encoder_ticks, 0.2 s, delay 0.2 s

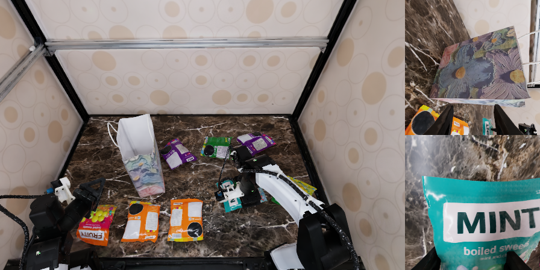R joints 21 80 58 -62 1 -83, 230 -218 93, 8 2 -100, 97 25 9, 70. L joints 16 19 26 -30 31 -59, 221 276 208, 90 -29 -33, 20 -40 90, 46. Camera -129 -57 884, 64 -1 -77, -1 -100 0
2291,2964,2704,1340,2061,1105,70,2234,2267,2343,1707,2397,1376,46

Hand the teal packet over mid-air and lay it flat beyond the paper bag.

2416,2958,2841,1222,2045,1155,66,1979,2197,2281,1761,2288,1249,51
